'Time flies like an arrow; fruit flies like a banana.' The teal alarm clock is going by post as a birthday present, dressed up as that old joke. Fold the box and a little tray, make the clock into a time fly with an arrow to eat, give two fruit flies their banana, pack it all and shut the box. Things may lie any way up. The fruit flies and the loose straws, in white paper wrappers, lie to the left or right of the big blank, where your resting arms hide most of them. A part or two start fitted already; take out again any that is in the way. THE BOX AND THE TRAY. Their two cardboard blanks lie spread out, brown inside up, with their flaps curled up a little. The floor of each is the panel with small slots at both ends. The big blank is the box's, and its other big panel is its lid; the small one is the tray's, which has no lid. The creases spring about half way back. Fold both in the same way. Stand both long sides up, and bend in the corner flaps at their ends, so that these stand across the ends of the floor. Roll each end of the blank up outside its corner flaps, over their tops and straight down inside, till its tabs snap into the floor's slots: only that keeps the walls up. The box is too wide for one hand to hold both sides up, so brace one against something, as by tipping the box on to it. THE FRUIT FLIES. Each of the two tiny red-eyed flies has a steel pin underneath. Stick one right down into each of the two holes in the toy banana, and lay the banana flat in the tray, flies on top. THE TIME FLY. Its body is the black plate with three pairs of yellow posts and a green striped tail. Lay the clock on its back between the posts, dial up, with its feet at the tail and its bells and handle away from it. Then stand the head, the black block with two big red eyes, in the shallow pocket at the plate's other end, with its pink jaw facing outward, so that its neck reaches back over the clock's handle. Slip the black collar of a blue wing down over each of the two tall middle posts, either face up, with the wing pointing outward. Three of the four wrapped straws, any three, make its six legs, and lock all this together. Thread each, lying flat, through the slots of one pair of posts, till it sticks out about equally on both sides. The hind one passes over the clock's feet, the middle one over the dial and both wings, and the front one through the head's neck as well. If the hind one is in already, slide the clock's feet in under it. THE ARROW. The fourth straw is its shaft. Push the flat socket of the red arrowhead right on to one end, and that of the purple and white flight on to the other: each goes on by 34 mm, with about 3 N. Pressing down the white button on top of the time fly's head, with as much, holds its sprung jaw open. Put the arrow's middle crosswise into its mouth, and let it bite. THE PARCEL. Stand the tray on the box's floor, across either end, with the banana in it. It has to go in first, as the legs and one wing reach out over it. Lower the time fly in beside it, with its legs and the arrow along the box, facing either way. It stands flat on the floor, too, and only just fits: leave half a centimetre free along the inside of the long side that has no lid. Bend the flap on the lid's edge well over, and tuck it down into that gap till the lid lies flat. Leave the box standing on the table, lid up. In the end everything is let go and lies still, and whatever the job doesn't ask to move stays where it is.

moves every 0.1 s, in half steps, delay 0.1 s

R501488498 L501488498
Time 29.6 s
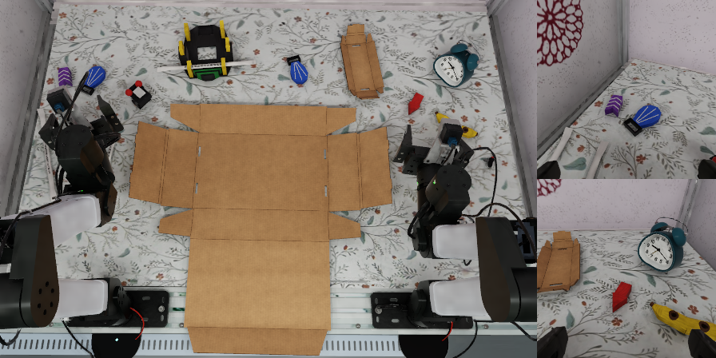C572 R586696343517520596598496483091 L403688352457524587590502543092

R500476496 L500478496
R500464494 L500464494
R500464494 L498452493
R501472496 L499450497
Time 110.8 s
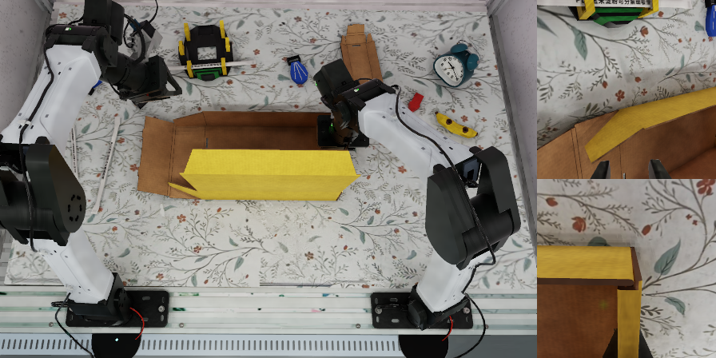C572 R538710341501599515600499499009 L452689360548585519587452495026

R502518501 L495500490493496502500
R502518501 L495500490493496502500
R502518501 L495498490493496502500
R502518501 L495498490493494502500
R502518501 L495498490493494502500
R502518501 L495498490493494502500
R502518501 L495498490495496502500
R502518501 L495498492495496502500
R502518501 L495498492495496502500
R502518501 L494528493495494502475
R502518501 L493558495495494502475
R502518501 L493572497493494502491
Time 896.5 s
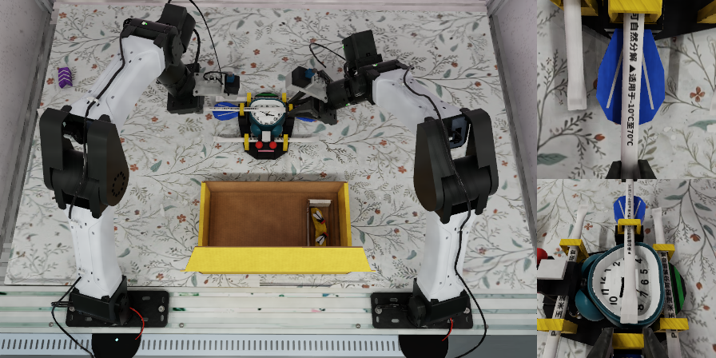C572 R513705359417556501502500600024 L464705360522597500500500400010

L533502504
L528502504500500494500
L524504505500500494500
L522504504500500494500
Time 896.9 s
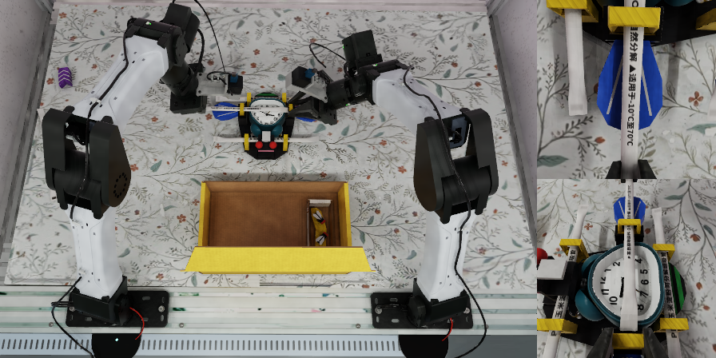C572 R513705359417556501502500600024 L465705359522598501500501400010

L522504504500500494500
L521504506500500494500
L521504506500500494500
L522504504500500494500
L522504504500500494500
L522506504500502494500
L522506504500502494500
L522504504502502494500
L522504504502502494500
L522504504502502494500
L522506504502504494500
L522506504500504494500
L520506503500504494500
L518506503500504494500
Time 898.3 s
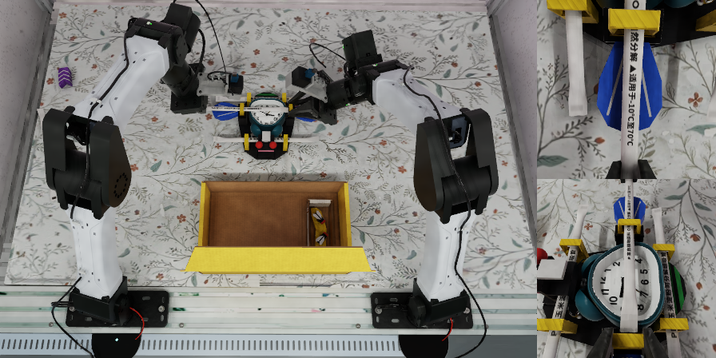C572 R513705359417556501502500600024 L465705359521598501501501400010

L518504503500506494500
L518504503500504494500
L518504503500502494500
L519504505500500494500
L518504503500498494500
L518504503500498494500
L518506503498496493500
L518506503500498494500
L518504503500502494500
L518506503500502494500
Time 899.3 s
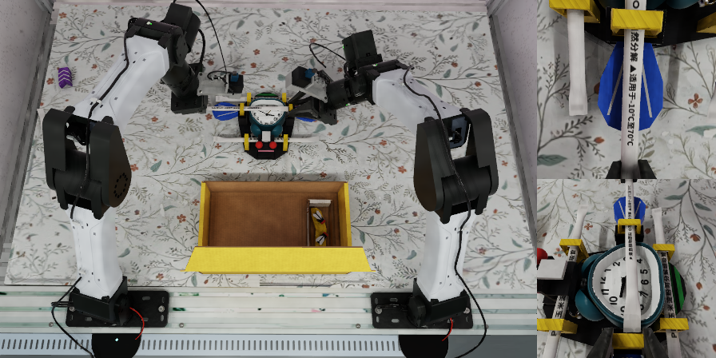C572 R513705359417556501502500600024 L465705359521598501502500400010

L518506503500504494500
L518506503500504494500
L518504503500504494500
L518504503500504494500
L518504503500504494500
L518504503500504494500
L518506503500504494500
L518506503500504494500
L518504503500504494500
L518504503500504494500
L518504505500504494500
L516506504500504494500
L516504504500504494500
L516506502500504494500
L516506502500504494500
L516506504500504494500
L516506504500506494500
L516506502500506494500
L516506502502506494500
L516506502502508494500
L516506502502508494500
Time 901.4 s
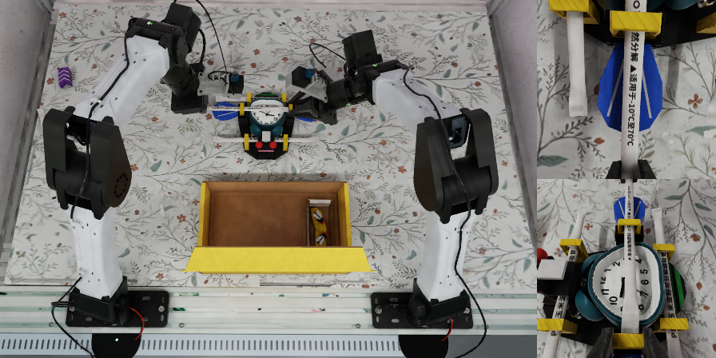C572 R513705359417556501502500600024 L466705359521598501502500400010

L516506502502508494500
L516506502500504494500
L516506502500502494500
L515506501498498493500
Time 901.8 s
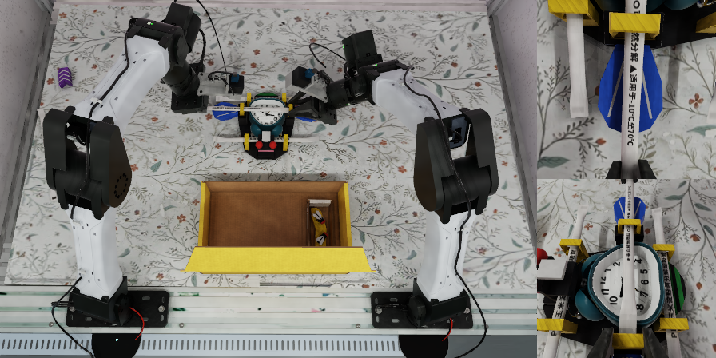C572 R513705359417556501502500600024 L466705360522598501500501400010

L515506501498496493500
L515506501498496495500
L516506502498494495500
L516506502498496493500
L515506501498498493500
L515506501500502494500
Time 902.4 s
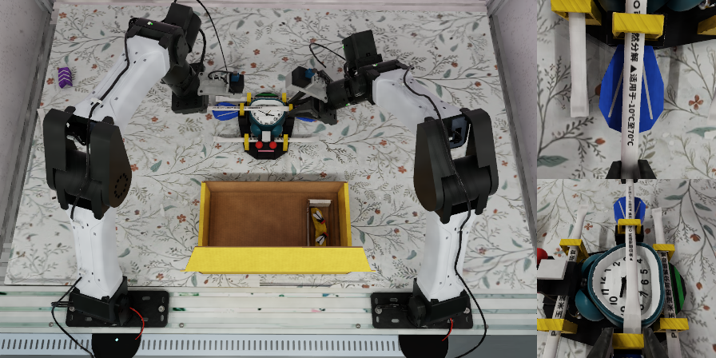C572 R513705359417556501502500600024 L466705360522598501502501400010

L515506501500502494500
L515506501500504494500
L515506501500504494500
L515506501500504494500
L515506501500504494500
L515506501500504494500
L515506501500504494500
L515506501500504494500
L513506501500504496500
L513506501
L511506500
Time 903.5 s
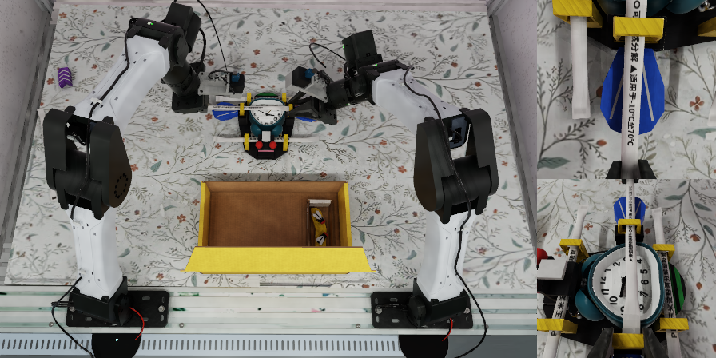C572 R513705359417556501502500600024 L466704360522597502501501400010

L511506500
L511506500
L511506500
L511506500
L511506500
L511506500
L508506501
L502504501
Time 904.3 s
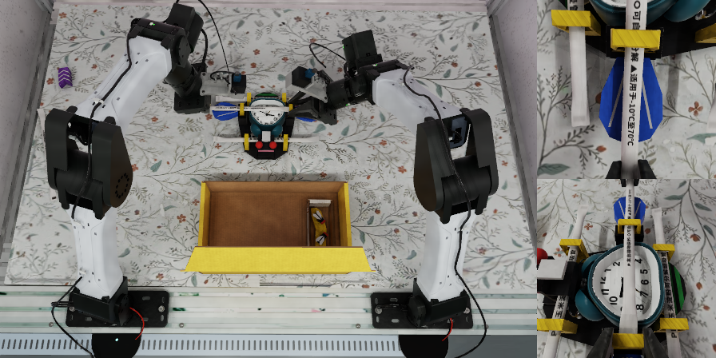C572 R513705359417556501502500600024 L467705360524597501501501400010

L495502502
L491502501
L491502501
L491502501
L491502501
L491502501
L491502501
L491502501
L504500501
L515500499
L527498502
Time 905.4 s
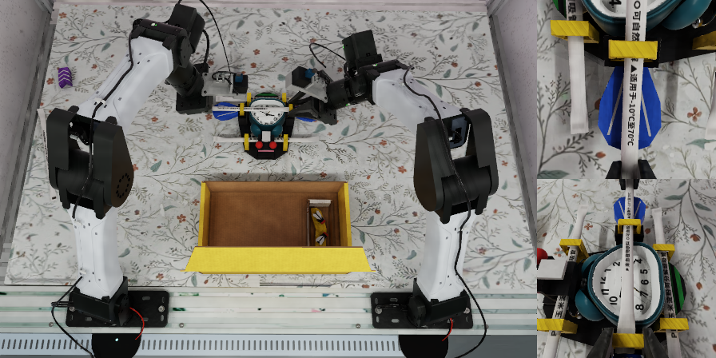C572 R513705359417556501502500600024 L469705360525597501500501400010

L536498501
L539498500
L533498498
L529496498499494502500
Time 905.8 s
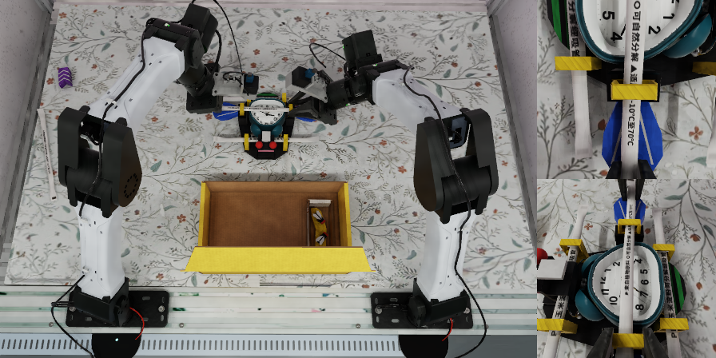C572 R513705359417556501502500600024 L475705360525597501498502400010

L515496499497494501500
L513496499497494501500
L513496501
L518496498
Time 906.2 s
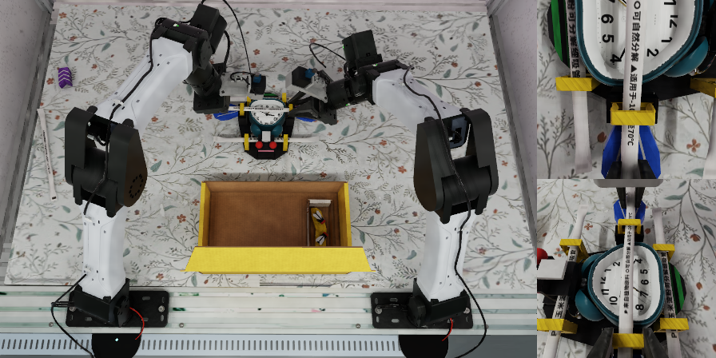C572 R513705359417556501502500600024 L478705360525597501498501400010

L520496497
L520496497
L513496499
L507496498
